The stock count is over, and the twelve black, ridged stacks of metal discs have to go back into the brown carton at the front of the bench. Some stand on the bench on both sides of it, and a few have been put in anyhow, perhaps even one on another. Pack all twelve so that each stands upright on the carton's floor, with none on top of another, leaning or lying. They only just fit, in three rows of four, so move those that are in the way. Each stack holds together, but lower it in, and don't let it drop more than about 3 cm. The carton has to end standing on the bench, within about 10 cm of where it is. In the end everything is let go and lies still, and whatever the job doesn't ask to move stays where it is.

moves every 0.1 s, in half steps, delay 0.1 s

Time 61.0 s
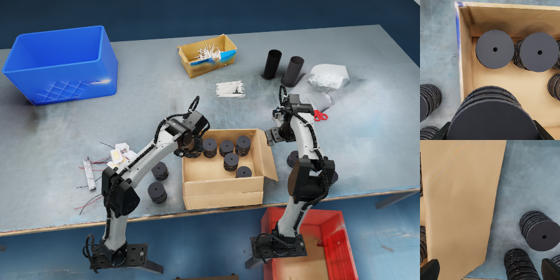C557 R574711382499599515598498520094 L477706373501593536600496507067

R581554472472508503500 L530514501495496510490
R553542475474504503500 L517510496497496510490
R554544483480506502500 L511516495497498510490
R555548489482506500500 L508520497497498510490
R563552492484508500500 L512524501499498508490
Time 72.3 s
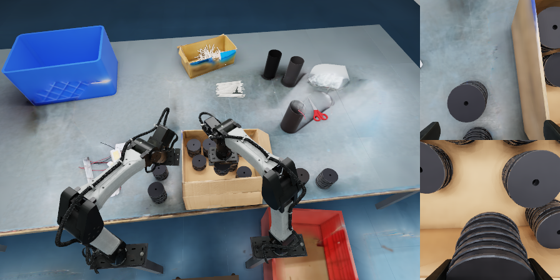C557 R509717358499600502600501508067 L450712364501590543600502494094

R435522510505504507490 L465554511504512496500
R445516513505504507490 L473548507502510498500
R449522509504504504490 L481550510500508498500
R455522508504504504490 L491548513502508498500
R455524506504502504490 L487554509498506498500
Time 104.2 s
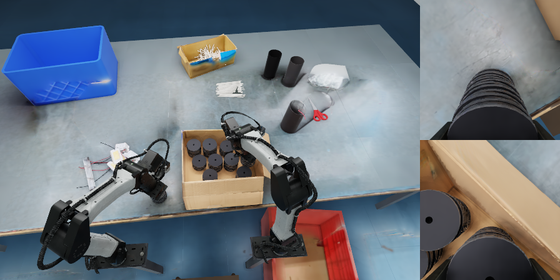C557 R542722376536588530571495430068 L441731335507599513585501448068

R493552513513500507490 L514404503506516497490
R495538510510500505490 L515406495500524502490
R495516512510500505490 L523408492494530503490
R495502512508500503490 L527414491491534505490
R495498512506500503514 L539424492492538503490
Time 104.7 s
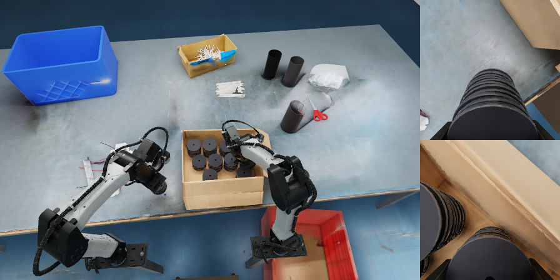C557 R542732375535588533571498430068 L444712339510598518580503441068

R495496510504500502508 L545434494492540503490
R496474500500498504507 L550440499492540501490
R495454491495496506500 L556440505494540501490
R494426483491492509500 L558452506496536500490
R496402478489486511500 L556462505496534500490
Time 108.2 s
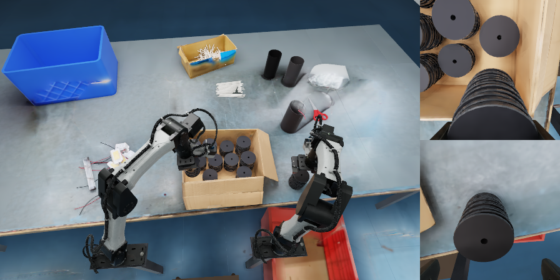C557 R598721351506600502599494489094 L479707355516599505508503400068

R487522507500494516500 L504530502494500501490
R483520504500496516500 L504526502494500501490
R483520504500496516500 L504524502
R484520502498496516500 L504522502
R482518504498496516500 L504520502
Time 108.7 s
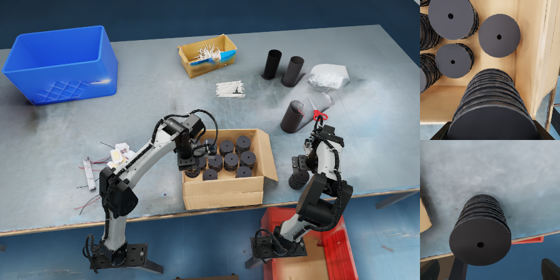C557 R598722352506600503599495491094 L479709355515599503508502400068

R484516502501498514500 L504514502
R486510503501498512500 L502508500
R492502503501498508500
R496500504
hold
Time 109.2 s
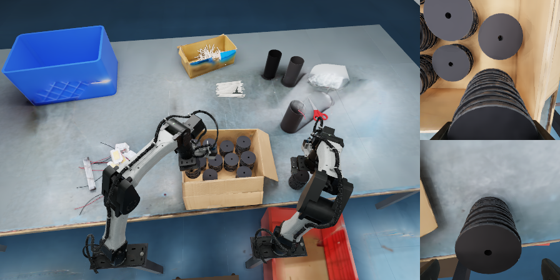C557 R597725352500600503600501492094 L480711356514599502508501400068

R500496502
R502496500
R502496500
R502496500
R502496500
R502496500
R502496500
R502496500
R502496500
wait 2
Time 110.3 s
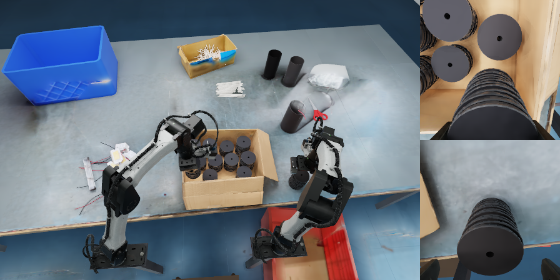C557 R596725353499600503600501492094 L480711356515599502508500400068

hold
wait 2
R502518504504500498500 L500510500
R505538511508500497500 L500522502
R503546508506500497500 L500520502
R502550502 L503506506
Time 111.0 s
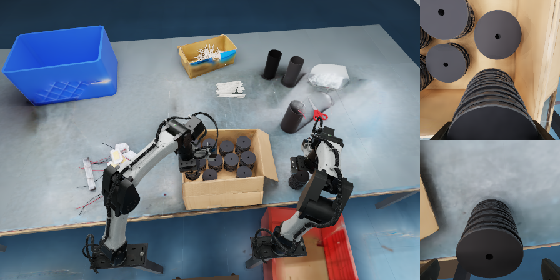C557 R596726353499600504600501492094 L479714355513599500508499400068

R502534502504500498495 L505494509
R500526502504500498495 L505490509
R500518502502500498492 L503492506
R500518500502500498495 L504492504
R500516500 L504492504
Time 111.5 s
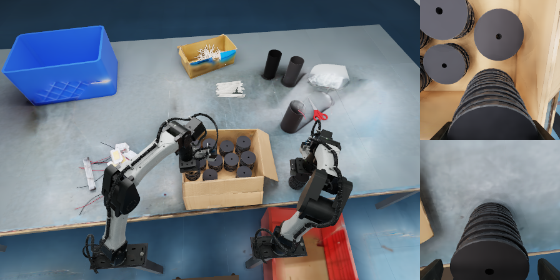C557 R596729353500600505600501492086 L479715355514599500508499400068

R500516500 L502492502
R498516498 L502492500
R500512500 L502492500
R502506502502500498495 L500492500
R502500504502500498495 L500492500
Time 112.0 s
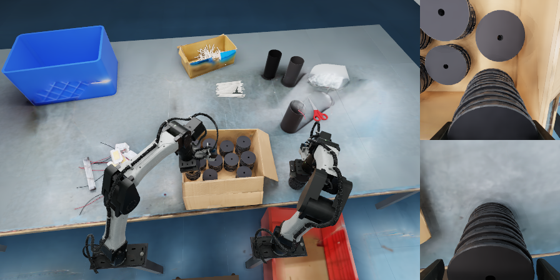C557 R596731352499600504600501492084 L479715356514599501508500400068

L500492500
L500494500
L500494500
L500494500
R498500498500500500495 L504504504
R498500498500500500495 L507514509504500496490
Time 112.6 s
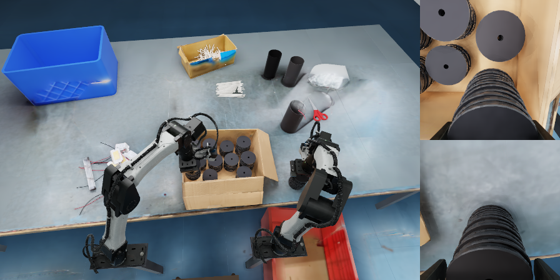C557 R596732352500600505600501492079 L479715356514599501508500400068

R500498498500500500460 L509536511
R500498500500500500460 L509558511
R500476504502500500460 L507566509
R499456506506500499460 L505568509
R497432508510500497460 L504558504
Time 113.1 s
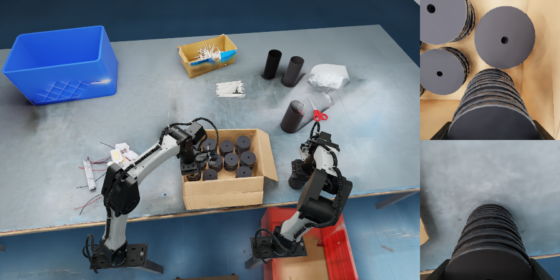C557 R596732352500600505600500492068 L480724356514599501508500400068

R495410510513500495490 L502544502502500498490
R483390508513502495490 L504520504
R468384501510502499490 L504506504502500498490
R450390493 L502502502502500500514
R441398484500504504490 L500504498500500500508
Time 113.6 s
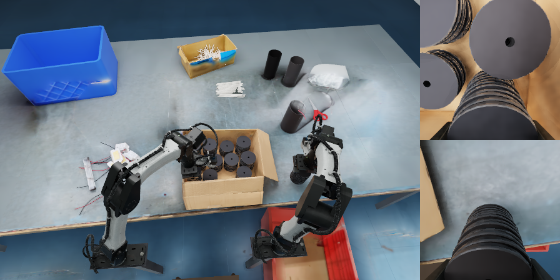C557 R593718354502600510600499493068 L480730356515599502508500400068

R435402484500506504490 L493474493498494502507
R433404486502508504490 L487446487498488502500
R431406489506508503490 L481426484496472502500
R431408489508508503490 L475412484494456499500
R428414493508508503490 L464418480492444499500
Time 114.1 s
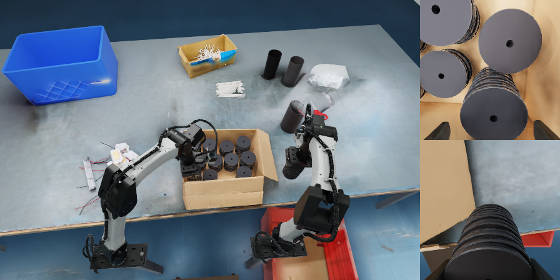C557 R582706353500600509600500494068 L480722357518598505513503401076

R426418493508508503490 L452432479488438501500
R422430499504510502490 L434456476485434505500
R420440500502510500490 L426470473483434506500
R419452504500512500490 L420476476487434507500
R421466508498512500490 L414482478489436507500
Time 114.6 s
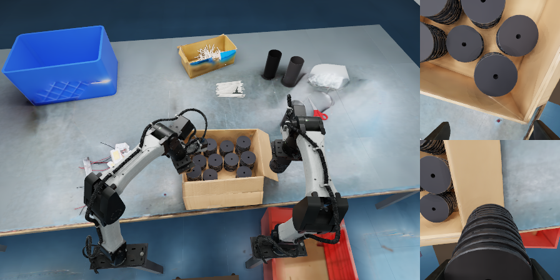C557 R566695355499599513600502495068 L473707355521597511546500411076

R423478511498512500490 L411488485491436507519
R421480510500512500490 L408492491495436506519
R420482512504510500490 L406494493495436506511
R418482516506510501490 L406496495497438506500
R420488520506510501490 L406498497497438508500
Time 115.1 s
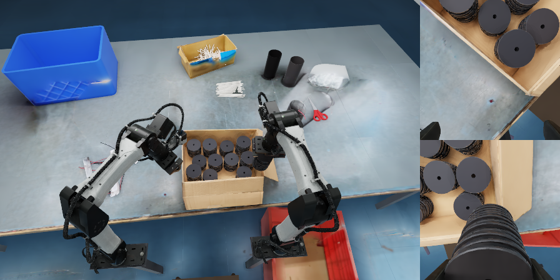C557 R546693356498599511600502496068 L456699353520596519576497435094

R417492524508510503490 L404502495497438508500
R417498526510510503490 L402504495497438510500
R415498528512510505490 L398504492497438510500
R413502526510508505490 L398504490495438510500
R411506524507508507490 L397506484493438511500
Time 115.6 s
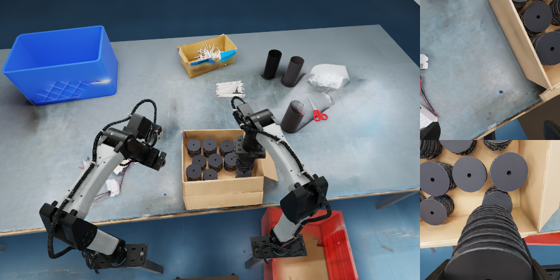C557 R531696356498600509600502496068 L441695353515595527593496462094

R440500520508508505490 L425514485491454511500
R450508513504508504490 L433512488493458511500
R459512508502506502490 L438512492495462510500
R457518504500504502490 L434508496497462510500
R463514505 L446510495495470510500
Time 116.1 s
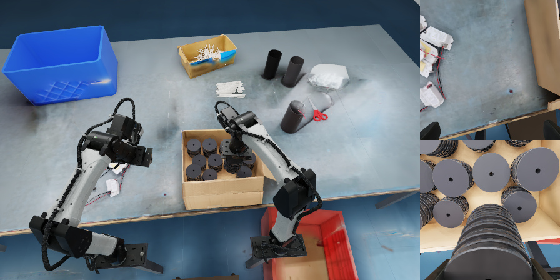C557 R521700356498600508600502495068 L430692352508594532599496487094

R476518504500502500490 L460514502495476510500
R487522505498504500490 L467520507495482510500
R490526503 L469522511495482510500
R490526501496502498490 L471522513495482510500
R488524501 L472522515495484510500
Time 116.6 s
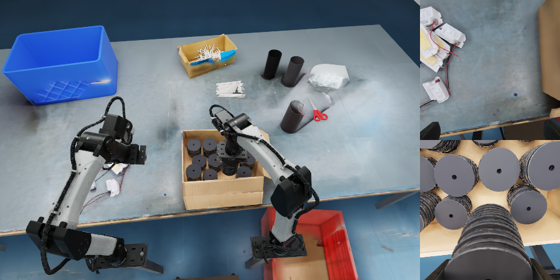C557 R518704356499600506600501495068 L425691352505594534600496497094

R488522503496500500490 L474522520497484510500
R490522501 L474522522497484510500
R490520501496500498490 L476524524497486510500
R490516501 L478524524497486510500
R490510503 L480524520497488510500
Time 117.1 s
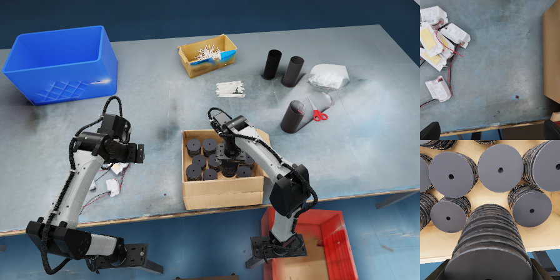C557 R517708356500600504600500495068 L423690353504594535600496501094

R492506503 L482524518497490510500
R494504501 L482524518495490510500
R494504501 L484526517495490510500
R494502501 L482526516495490510500
R494502501 L487524515495492508500
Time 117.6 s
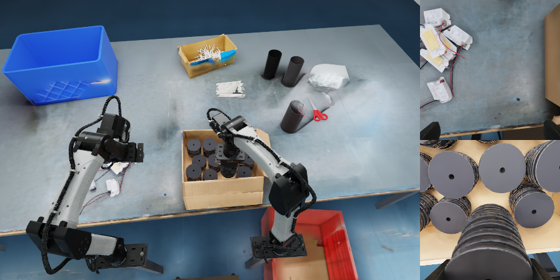C557 R517708356500600504600500496068 L422691354502593536600497503094

L491520509495494506500
R498496502 L494512503
R500496502 L498504502
R500494502
R500494502
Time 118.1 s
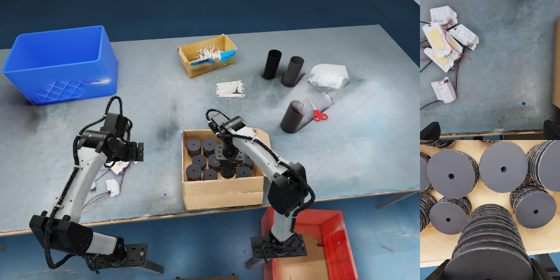C557 R516709356501600503600499495068 L421693356498594534600500506094

R500496502
R500496502
R500496502
R500496502
R500496502
R500496502
R500496502
R500496502
R500496502
R500496502
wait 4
R500510500
R500522500
R500522500
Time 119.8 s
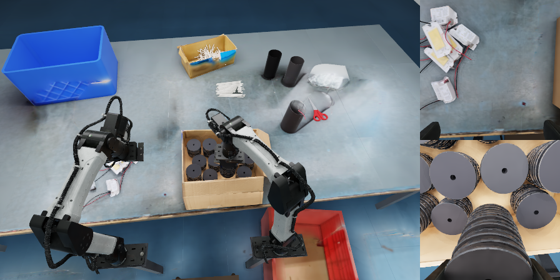C557 R516709356500600504600500495068 L420693356498594534600500506094

R502522496
R505518492
R507518491494500495490
R507518489494500495490
R507516489494500495490
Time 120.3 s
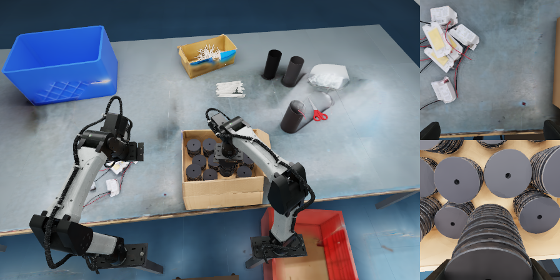C557 R515710357499600505600501495068 L420693356498594534600500506094

R507514491
R505510494
R500516504500500500490
R495526512504500502490
R491548513506500505490
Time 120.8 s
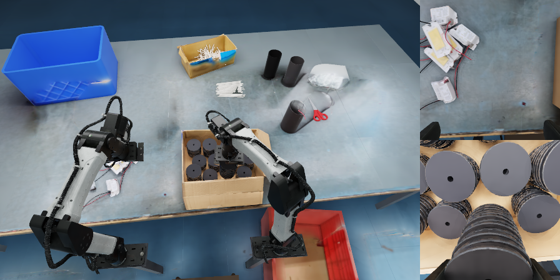C557 R516712356501600503600500495068 L420693356498594534600500506094

R489564515508500505490
R491570513508500505490
R491568513508500505490
R493552513508500505490
R493538509508500505490
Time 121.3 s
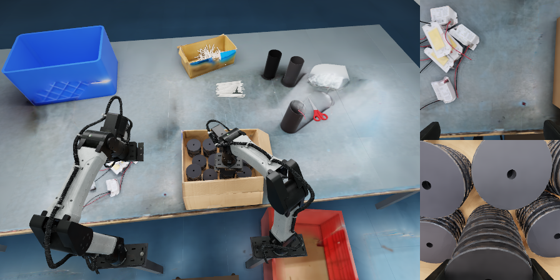C557 R517726356501600503600499495068 L420693356498594534600500506094

R495520508506500505490
R495508506
R495498506502500502514
R495496506502500502508
R498496504502500500507
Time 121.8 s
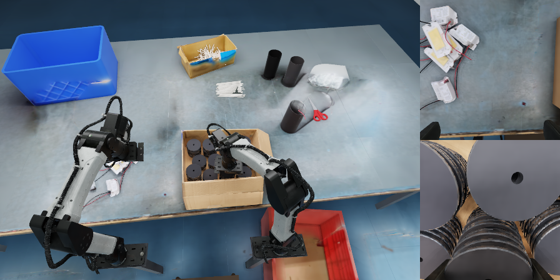C557 R516731356500600504600500495073 L420693356498594534600500506094

R496496504
R498496504
R500496504
R498496504
R502464500
R507434495
R531400491502498498500
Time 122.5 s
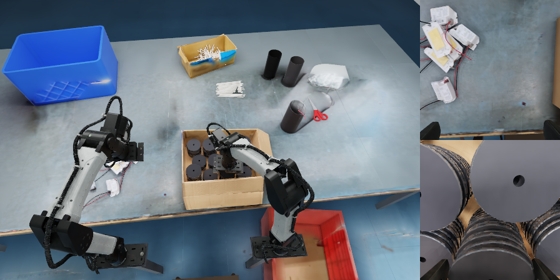C557 R516729357499600505600501495076 L420693356498594534600500506094

R558382479502496496500
R583396476503492494500
R601424476499490490500
R605452476495486487500
R602468480497484488519
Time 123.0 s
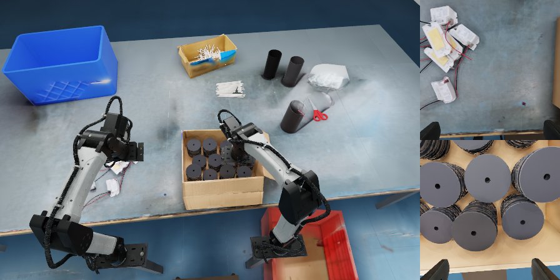C557 R525710357497599512600503495076 L420693356498594534600500506094

R600472483499482490519
R598476483501482490510
R596480485503482492500
R593482489503482492500
R591480493505482494500
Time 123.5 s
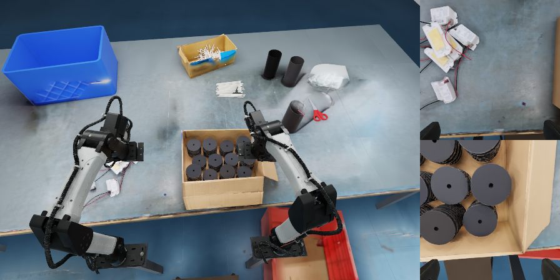C557 R543703359499598518600502500094 L421693356498594534600500506094

R584474500508482497500
R576470503510480499500
R567466510514480501500
R567462514516482502500
R561458518518486502500
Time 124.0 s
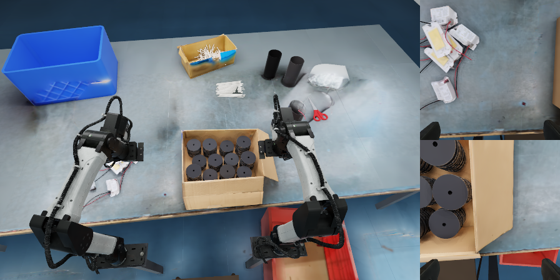C557 R563698360501597525600498503094 L420693356498594534600500506094

R552456519520488502500
R542460520518488504500
R523468516516488504500
R518480518512488503500
R514490517510490503500
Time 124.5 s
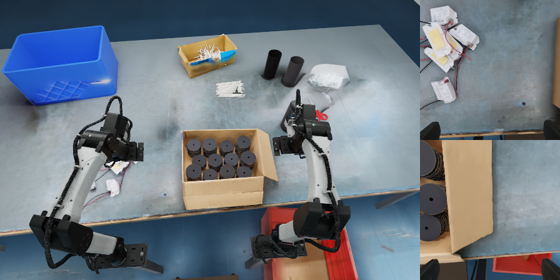C557 R573693362501595531600498504094 L420693356498594534600500506094

R518492518508492505500
R518494520508494505500
R514496521508494505500
R514500523506494505500
R514502525506494505500
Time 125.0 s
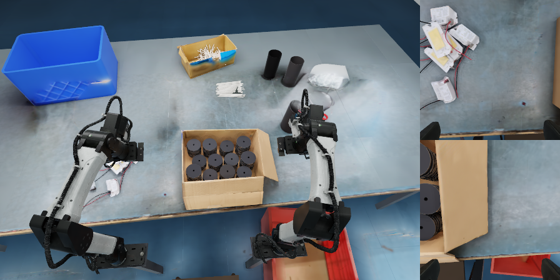C557 R577693362500595532600499504094 L420693356498594534600500506094

R516504526506494505500
R510502525506494503500
R504500522506494503500
R500500522506494503500
R500500520506494505500
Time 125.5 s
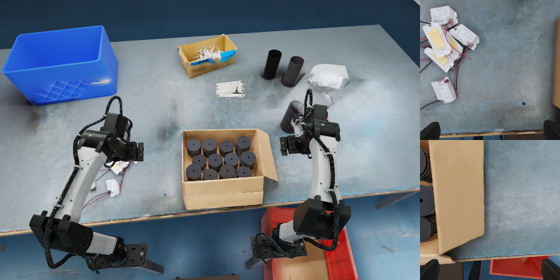C557 R579693363500595532600499505094 L420693356498594534600500506094

R500500520504496504500
R500500520504496504500
R500500518
R499498510
R499498506
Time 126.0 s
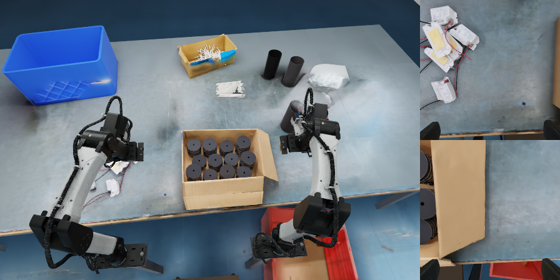C557 R579693365498594533600500506094 L420693356498594534600500506094

hold
hold
hold
hold
hold
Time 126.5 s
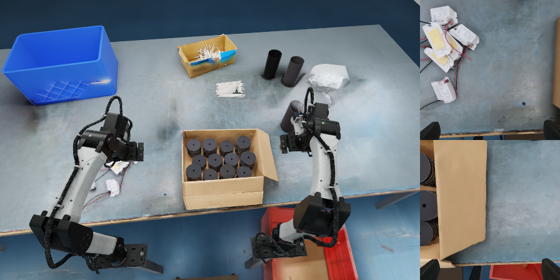C557 R579693366497594534600501507094 L420693356498594534600500506094

hold
hold
hold
hold
hold
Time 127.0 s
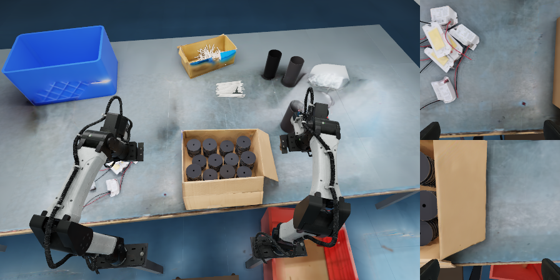C557 R579693366497594534600501507094 L420693356498594534600500506094

hold
hold
hold
hold
hold
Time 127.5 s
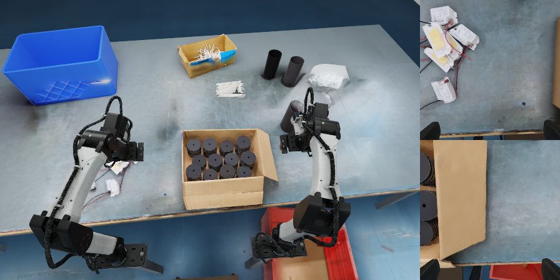C557 R579693366497594534600501507094 L420693356498594534600500506094

done
